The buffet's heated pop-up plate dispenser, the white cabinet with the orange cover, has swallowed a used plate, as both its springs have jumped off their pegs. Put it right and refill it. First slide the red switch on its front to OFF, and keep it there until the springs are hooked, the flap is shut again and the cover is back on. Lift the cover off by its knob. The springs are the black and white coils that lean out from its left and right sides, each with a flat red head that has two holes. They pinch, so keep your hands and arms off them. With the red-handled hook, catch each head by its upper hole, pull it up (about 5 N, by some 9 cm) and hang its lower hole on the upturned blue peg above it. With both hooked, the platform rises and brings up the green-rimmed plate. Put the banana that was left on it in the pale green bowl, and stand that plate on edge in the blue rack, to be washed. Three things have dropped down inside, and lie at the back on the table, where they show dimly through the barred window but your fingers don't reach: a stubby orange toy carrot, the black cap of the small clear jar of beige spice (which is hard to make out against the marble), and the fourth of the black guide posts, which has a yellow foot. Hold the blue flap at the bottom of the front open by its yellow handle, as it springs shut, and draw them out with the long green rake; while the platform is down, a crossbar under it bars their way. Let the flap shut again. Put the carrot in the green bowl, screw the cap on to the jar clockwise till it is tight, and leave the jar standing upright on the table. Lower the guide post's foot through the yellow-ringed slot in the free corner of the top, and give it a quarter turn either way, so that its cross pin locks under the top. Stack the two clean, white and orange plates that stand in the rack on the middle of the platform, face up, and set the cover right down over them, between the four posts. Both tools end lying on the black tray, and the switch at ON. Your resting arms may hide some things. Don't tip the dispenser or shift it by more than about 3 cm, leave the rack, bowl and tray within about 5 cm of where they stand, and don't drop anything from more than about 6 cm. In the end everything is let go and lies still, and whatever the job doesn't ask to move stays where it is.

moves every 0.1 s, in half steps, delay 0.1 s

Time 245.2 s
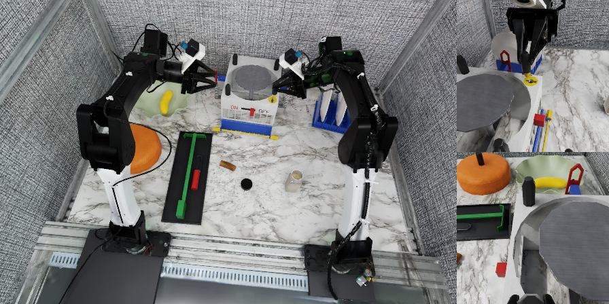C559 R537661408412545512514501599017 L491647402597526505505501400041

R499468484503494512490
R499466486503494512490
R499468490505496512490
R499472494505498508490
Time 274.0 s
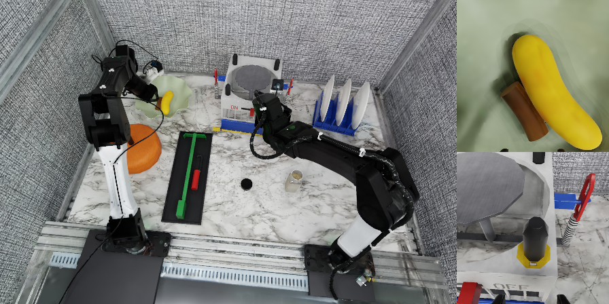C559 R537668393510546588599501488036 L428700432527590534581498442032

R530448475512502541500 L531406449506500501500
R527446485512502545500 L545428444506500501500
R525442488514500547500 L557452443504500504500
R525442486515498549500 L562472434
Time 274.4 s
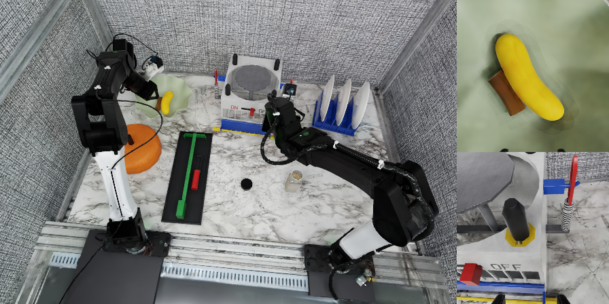C559 R541670388502551586598515489036 L434692422528591532580497440032

R517436492518500541500 L543468464509496505500
R514432497520500540500 L537462468512496505500
R514434495520500542500 L537460466515496507500
R523436490518500547500 L543464448511496507500
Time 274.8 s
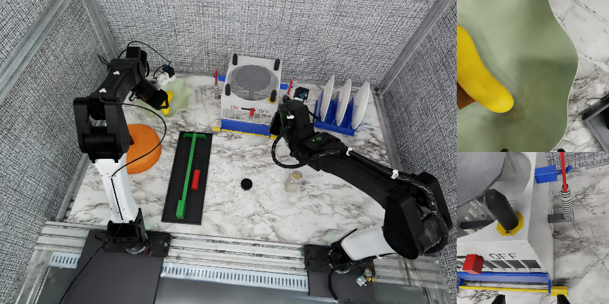C559 R544671386492552585595529491036 L442693413527592528578496438032

R518432496520500538500 L535462465512496505500
R516428497520500540500 L537462468512496505500
R514430495520498540500 L537468462511496507500
R523436490518498545500 L543474446507498507500
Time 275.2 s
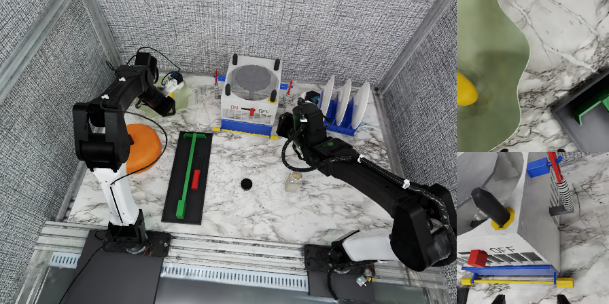C559 R547671383484551584590542491036 L449692405526593527577497436032

R516432495519500536500 L535470461509498505500
R514430495520498538500 L537468462511498505500
R514432495520498538500 L536472457509496507500
R523436490520498542500 L543478442507498507500
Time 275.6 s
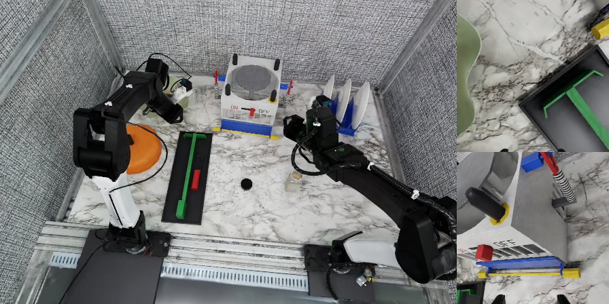C559 R550671380475550583583555492036 L457692397524594524575498434032

R516434495519500534500 L534474457509498505500
R512430495521498536500 L534474459507498505500
R514428495522496538500 L536476455505496508500
R523434490520496540500 L543482440503498510500
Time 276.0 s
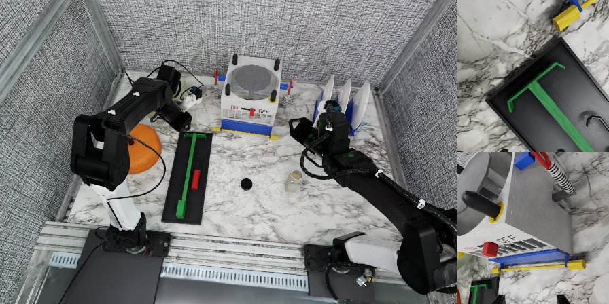C559 R554671378467546582574567492036 L465691389523595523572499431032

R516432495521498532500 L533482449503498508500
R511430493521496532500 L529482449503496508500
R511432491521496534500 L531482449501496508500
R523434488520496538500 L540486436499498510500
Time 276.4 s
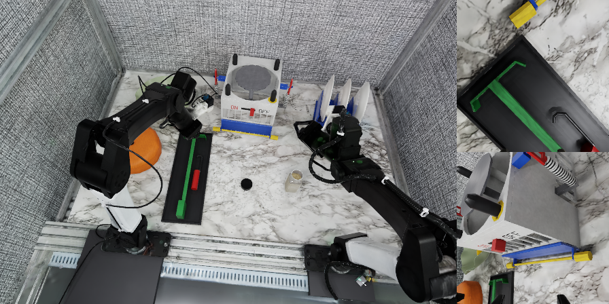C559 R557671375460542581564577492036 L472691381520596520569500428032

R515434493521498530500 L531484449501498508500
R513432493521496532500 L529484449501498508500
R513432491523494532500 L531484449499498508500
R525436488521496536500 L541486440499500510500
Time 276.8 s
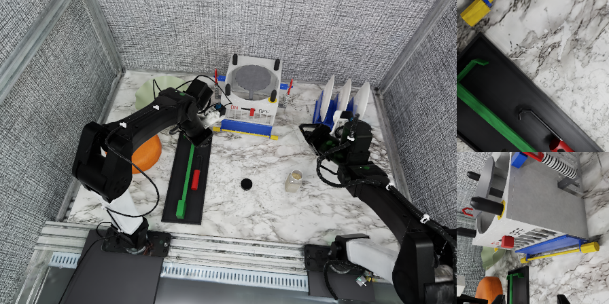C559 R560671373453537580552585491036 L481691372517597515566500425032

R515434491523496528500 L534484453501498508500
R511430489523494528500 L534482459501498508500
R513430489523494530500 L541480462501498508500
R523434486521494534500 L552482459499500510500
